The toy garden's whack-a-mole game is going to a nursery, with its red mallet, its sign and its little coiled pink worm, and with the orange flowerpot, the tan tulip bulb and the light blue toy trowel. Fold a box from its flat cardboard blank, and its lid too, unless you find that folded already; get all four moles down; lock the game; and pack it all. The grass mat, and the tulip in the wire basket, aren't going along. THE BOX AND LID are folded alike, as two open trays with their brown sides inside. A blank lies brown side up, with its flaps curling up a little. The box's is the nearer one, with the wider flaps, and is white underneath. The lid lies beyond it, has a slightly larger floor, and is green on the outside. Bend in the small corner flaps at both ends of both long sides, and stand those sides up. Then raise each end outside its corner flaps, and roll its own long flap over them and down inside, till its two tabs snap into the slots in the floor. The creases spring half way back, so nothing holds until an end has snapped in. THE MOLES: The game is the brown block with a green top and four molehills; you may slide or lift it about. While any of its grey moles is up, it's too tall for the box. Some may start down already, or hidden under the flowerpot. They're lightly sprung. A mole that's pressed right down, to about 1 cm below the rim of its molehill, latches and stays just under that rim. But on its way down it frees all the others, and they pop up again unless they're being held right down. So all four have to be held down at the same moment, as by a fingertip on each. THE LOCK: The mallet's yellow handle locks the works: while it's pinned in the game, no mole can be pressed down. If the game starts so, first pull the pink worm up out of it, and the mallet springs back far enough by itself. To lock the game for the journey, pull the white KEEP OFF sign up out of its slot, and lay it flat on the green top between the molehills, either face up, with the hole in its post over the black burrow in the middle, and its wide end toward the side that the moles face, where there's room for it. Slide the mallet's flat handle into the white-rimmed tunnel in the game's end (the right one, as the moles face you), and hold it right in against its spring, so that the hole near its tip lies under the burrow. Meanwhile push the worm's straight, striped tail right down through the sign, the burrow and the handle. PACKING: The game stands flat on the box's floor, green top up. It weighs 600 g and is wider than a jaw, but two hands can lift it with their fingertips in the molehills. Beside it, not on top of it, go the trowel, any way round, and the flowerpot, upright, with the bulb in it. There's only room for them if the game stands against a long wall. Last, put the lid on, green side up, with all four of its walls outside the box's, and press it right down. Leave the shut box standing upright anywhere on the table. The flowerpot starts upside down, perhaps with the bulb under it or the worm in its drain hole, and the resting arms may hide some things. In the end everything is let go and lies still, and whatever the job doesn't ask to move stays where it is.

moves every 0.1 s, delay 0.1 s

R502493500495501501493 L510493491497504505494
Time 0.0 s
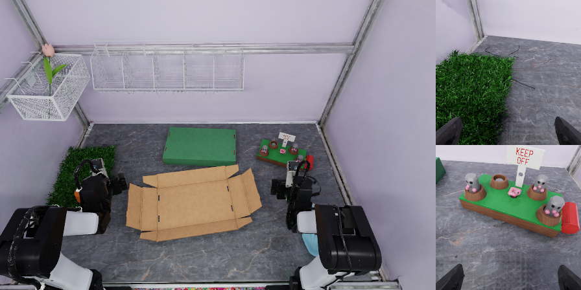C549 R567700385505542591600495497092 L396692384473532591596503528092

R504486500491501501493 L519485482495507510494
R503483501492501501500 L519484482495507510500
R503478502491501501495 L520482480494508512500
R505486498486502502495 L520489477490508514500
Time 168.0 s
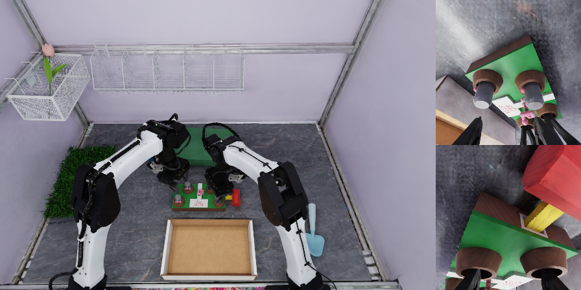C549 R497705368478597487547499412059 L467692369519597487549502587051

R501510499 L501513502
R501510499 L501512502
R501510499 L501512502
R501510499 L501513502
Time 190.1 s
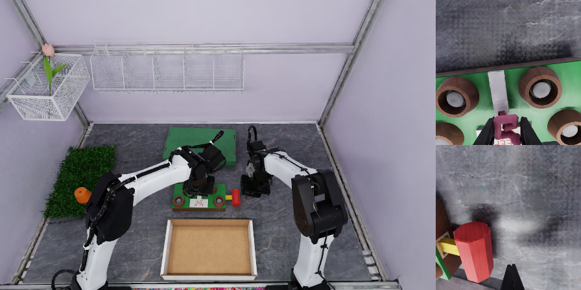C549 R527709367475597498597525498000 L485702369503598521599500487025

L497500499
L497500499
L497500499
L497500499
L498500499
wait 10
R495501502 L498498500
R491503505 L498496500
R488503505 L498497500
R486502506 L498497500
R483500506 L498497500
R483498508 L498497500
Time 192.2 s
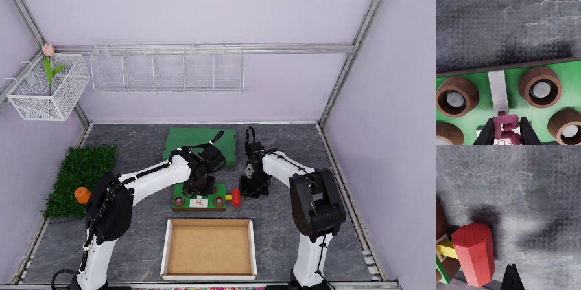C549 R525710366475597496597525498000 L485702369503598521599500487025

R484498508 L498497500
R484499508 L498497500
R484499507 L498497500
R485499507 L498497500
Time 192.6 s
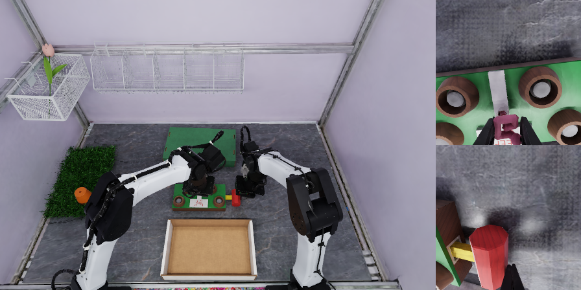C549 R522710366476597497597524498000 L484701369502598521599501487025

R486499507 L499497500
R484499507 L500497500
R483498507 L501498501
R483498507 L502498501
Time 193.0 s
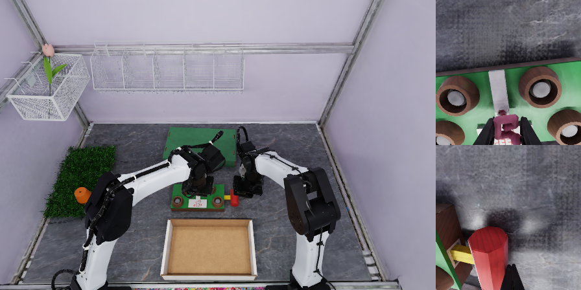C549 R521711367477597497597523498000 L483701368500598521599502487025

R485498506 L503499501
R487498506502501503500 L505499502
R487497506502501503500 L506499502
R488497506502500503500 L506499502
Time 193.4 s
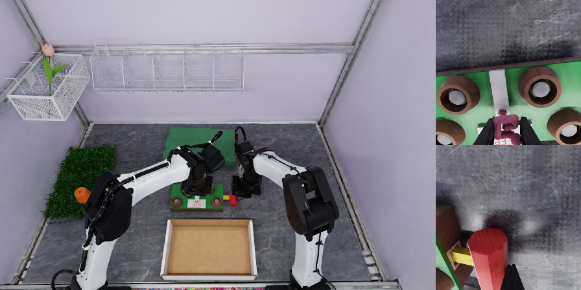C549 R520711367478597497597522497000 L483701368500598521599503487025

R488498506502500503500 L506499502
R488498506502500503500 L506499502501501497500
R488498506502500503500 L506499502
R488497506502500503500 L506499502
R488497506502499503500 L506499502
R488498506502499503500 L506499502
R488497506502499503500 L506499502
R488497506502500503500 L506499502
R488498506502500503500 L506499502
R488498506502500503500 L505500501
R488498506502499503500 L505500501
R488498506502499503500 L504500501
R488498506502499503500 L505501501
R488498506502500503500 L505501501
R488498506502500503500 L505501501
R489497506502500503500 L505501501
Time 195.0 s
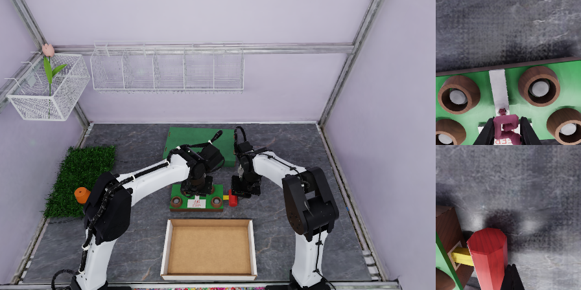C549 R519711367477597497597523496000 L483701368500598521599503487025

R491498506 L505501501
R492498506 L505501501
R492498506 L505501501
R492498506 L505501501
R492498506 L504501501
R492498506 L504501500
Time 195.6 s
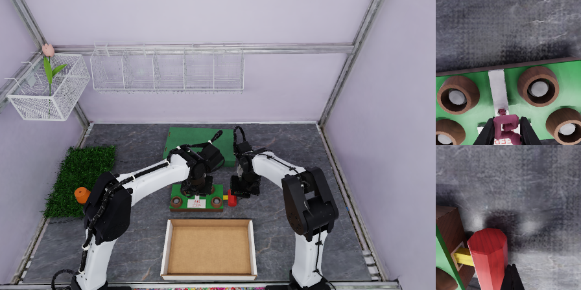C549 R519711367477597498597523497000 L483700368500598521599502487025

R492498505 L503501500
R494498503 L503501500
R495498502 L503501500
R497499501 L503501501
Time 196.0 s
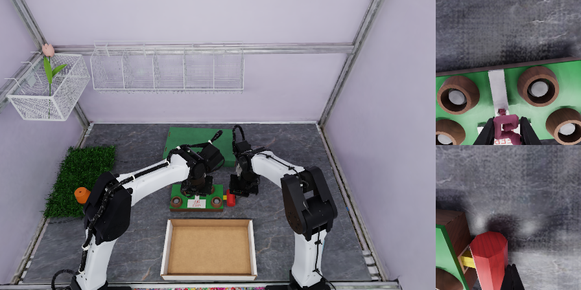C549 R518710368476597499597524497000 L483701368501598521599502487025

R498499501 L503501501
R498499500 L503501500
L503501501
L503501500500500496500
L503500500500500493500
L504500501500500491500
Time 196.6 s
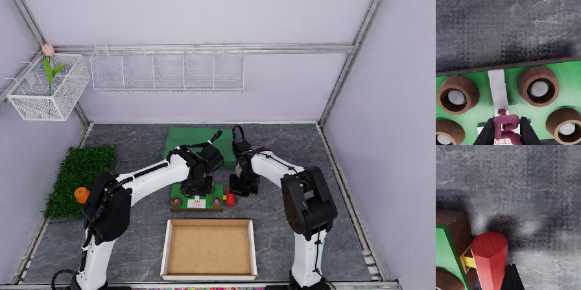C549 R517710368476597499597524497000 L483701368502598521599501487025

L504499501500500490500
L505499501500501490500
L505499501500501489500
R497499500 L506499501500501492500
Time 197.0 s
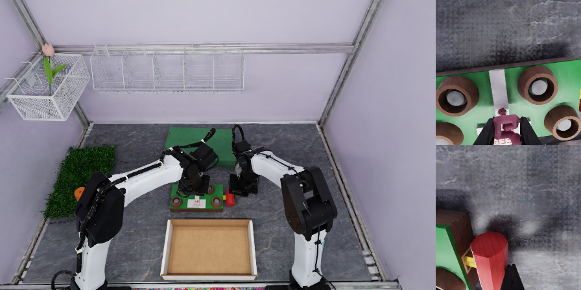C549 R517710368475597499597525497000 L482700368511597520599491488025

R495500500 L507499501500501494500
R493500500 L508500501500501497500
R492500500 L508500501501501497500
R492501500 L508500501501501497500
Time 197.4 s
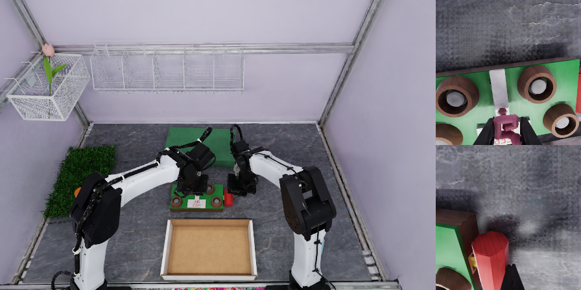C549 R515710368475597499597525497000 L482700368513597520599489488025

R492500500 L509500501501501497500
R490500500 L509500501501501497500
R487500500 L510500501501501497500
R487500500 L509500501501501497500
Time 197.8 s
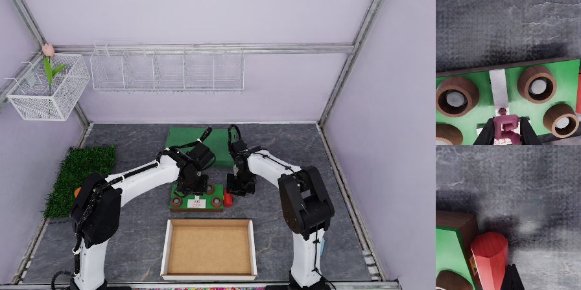C549 R515710368477597499597523496000 L482700368513597520599489488025

R487500500 L509500502501501497500
R487500500500498503500 L509500502
R487500500500498503500 L509500502
R487500500500498503500 L509500502501501497500
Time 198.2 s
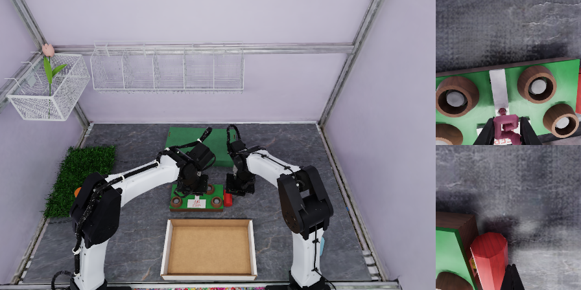C549 R515710368479598498598521495000 L482700368513597520599489488025

R487500500501498504500 L509500502
R487500500501498504500 L509500502
R487500500501498504500 L508500503
R487500500501498504500 L508500503
R487500500501498504500 L507500503
R487500500501498504500 L507500503
R487500500501498504500 L507500503
R487500500501498504500 L507500503
R487500500501498504500 L507500503
R487500500501498504500 L507500502
R487500500501498504500 L507500503
R487500500501498504500 L507500503
R487500500501498504500 L507500502
R487500500501498504500 L507500502
R487500500501498504500 L507500503
R487500500501498504500 L507500503
R487500500501498504500 L507500503
R487500500501498504500 L507500502
R487500500501498504500 L507500502
R487500500501498504500 L507500502
R487500500501498504500 L507500502
R487500500501498504500 L507503502
R487500500501498504500 L506505502
R487500500501498504500 L506508502
R487500500501498504500 L506510502
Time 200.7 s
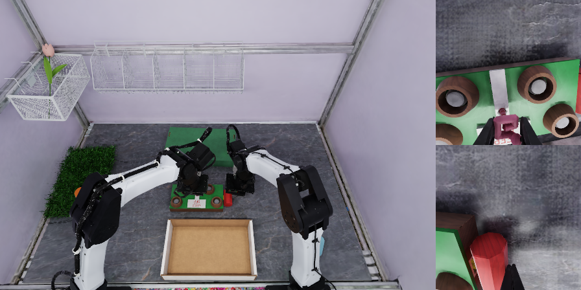C549 R515710368479598498598521495000 L482700368513597520599489488025

R487500500501498504500 L506511503
R487500500501498504500 L506512503
R487500500501498504500 L506513503
R487500500501498504500 L506514503
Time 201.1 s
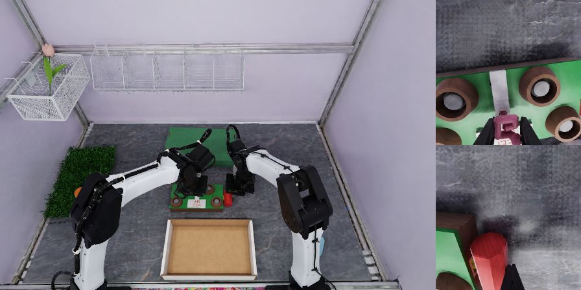C549 R515710368479598498598521495000 L482702368513597520599489488025

R487500500501498504500 L506514503
R487500500501498504500 L506515503
R487500500501498504500 L506513503
R487500500501498504500 L506512503
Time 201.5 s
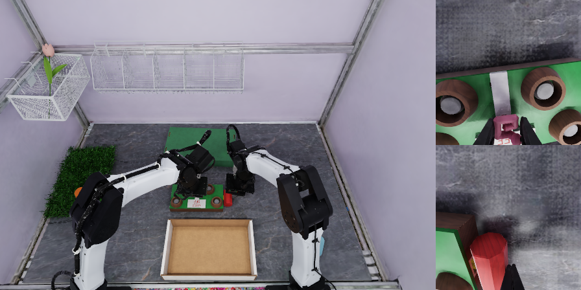C549 R515710368479598498598521495000 L482703368514597520599489488025

R487500500501498504500 L506510503
R487500500501498504500 L506510503
R487500500501498504500 L506510503
R487500500501498504500 L506510503
R487500500501498504500 L506510503
R487500500501498504500 L506510503
R487500500501498504500 L506510503
R487500500501498504500 L506509503
R488500500501498504500 L505510503
R489500500501498504500 L505511503
R490500500501498504500 L504512503
R491500500501498504500 L503512502
R492500500501498504500 L502513502
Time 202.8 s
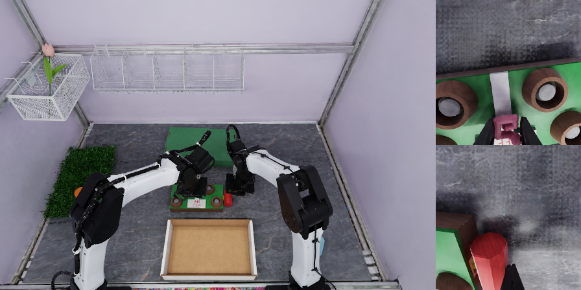C549 R515710368479598498598521495000 L482704368514597520599488488025

R493500500501498504500 L501513502
R494500500501498504500 L500514502
R495500500501498504500 L499514502
R495500499501498504500 L500514502
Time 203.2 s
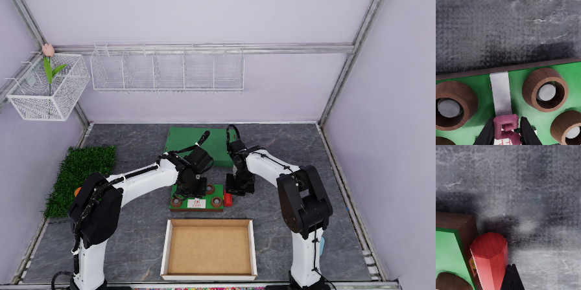C549 R515710368479598498598521495000 L482704368516597521598487488025

R495500499501498504500 L500514502
R495500499501498504500 L500514502
R495500499501498504500 L500513502
R495500499501498504500 L500513502
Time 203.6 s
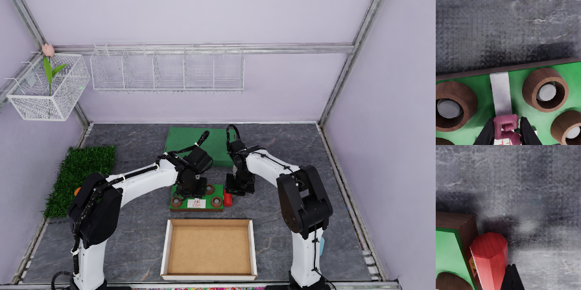C549 R515710369479598498598521496000 L482704368516597521598486488025

R495499499501499504500 L500513502
R495498499500499504500 L500513502
R495497499500499503500 L499513502
R495496499 L499513502
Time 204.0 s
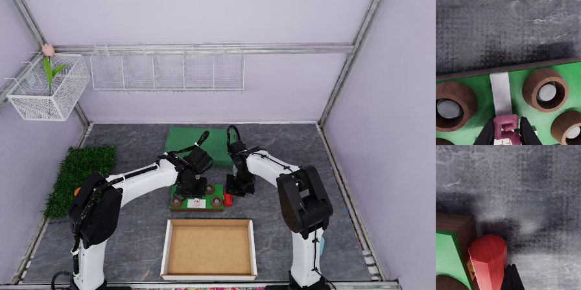C549 R515711369478598499598522497000 L482704368516596521598486488025

R495497499 L500513502
R495496499 L500513502
R495496499 L500513502
R495496499 L500513502
R495497499 L500513502
R495496499 L500513502
R495496500 L500513502
R495497499 L500513502
R495496499 L500513502
R495496499 L500513502
R495497499 L500513502
R495496499 L500513502
R495496499 L500513502
R495496499 L500513502
R495497499 L500513502
R495497499 L500513502
R495497499 L500513502
R495497499 L500513502
R500496498 L499511502500500501490
R505496497 L498509502
R510496495 L498506502
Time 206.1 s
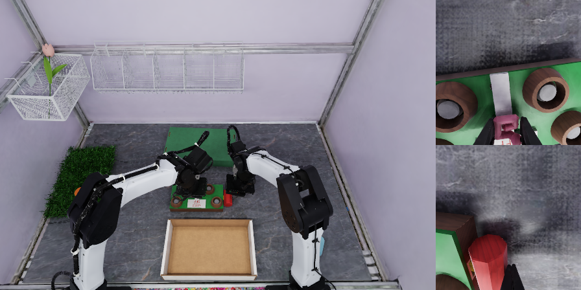C549 R515711368477597498597523497000 L482705368516596521598486488024

R514495494 L497504502
R515493495 L497504502
R516491496 L497503502
R517491497500501496500 L497503502500500502514
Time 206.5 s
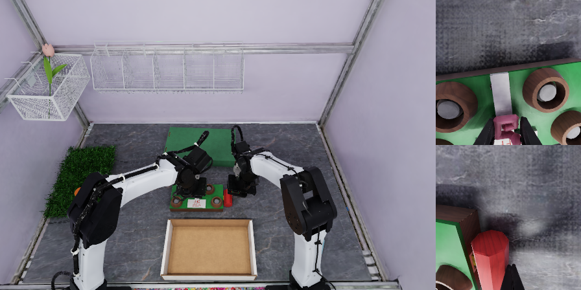C549 R515709368471596499596529498000 L482705368517596520598486488024

R517492496499501495500 L497502502
R518491496499501494500 L497502502500500502513
R519490496499502494500 L492502499499500504500
R519484496497507492514 L491493499499500505500
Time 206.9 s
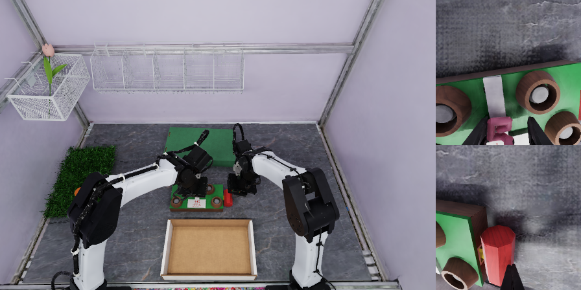C549 R514708367468595499595532499000 L483704369520596521598483487040

R518477497496512491509 L489484499499500505500
R516471498495516491512 L489475499499500505500
R517469497494519491500 L487470498499499506500
R515478494492520490509 L480476495495492506500
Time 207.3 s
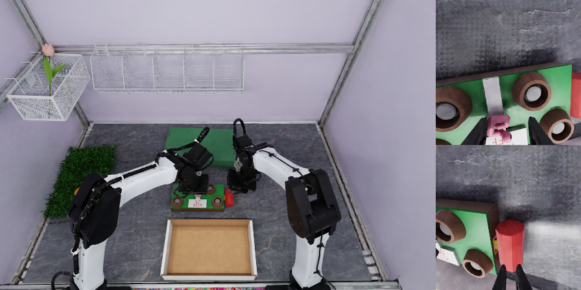C549 R513700369467594500594533490013 L486699372523594523597479486040

R512487492490521490506 L469487489489486508500
R509495491488521489508 L460497484484480509500
R509498492488522489505 L457500484482476509500
R509501495488523489508 L456501485482474509505
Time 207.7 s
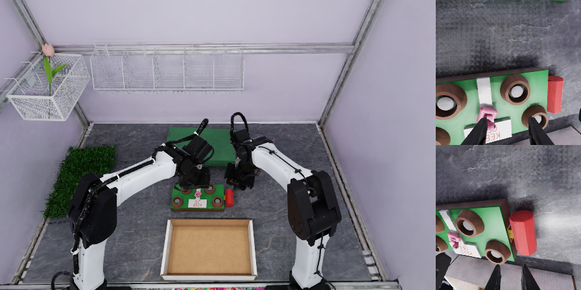C549 R510694369466594500591533473023 L485694372525595521597475498040

R509506495486523488506 L457502485481473509505
R509509495486523487508 L458503483481473509505
R509508495486523487506 L458504482480473509500
R509507494486523488508 L458507482479473509500
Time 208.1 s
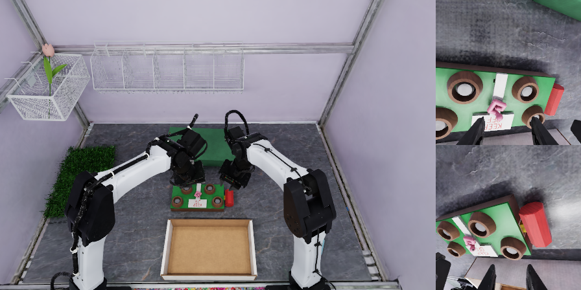C549 R506694369466594497584529454033 L481692373524596516593473523047

R510507495487523488506 L458507482478474510500
R508509496487523487507 L461510482478473510500
R505512495487523486500 L464514481477473510500
R502513496487523485506 L466518479475472510500
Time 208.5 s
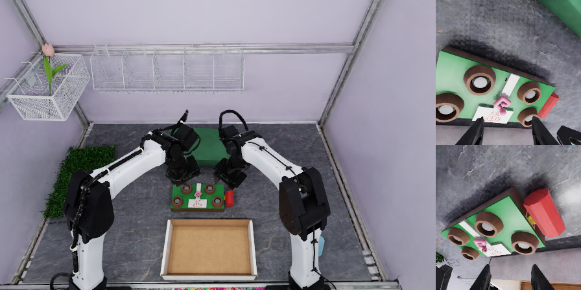C549 R501693369466594495574523437041 L476690374525596511584473546047

R502514496487523485500 L467518479475472510500
R504514497488522484506 L468516479476473510505
R508514497489521484500 L469514479477475510505
R512513497490518485500 L470512479479479510500
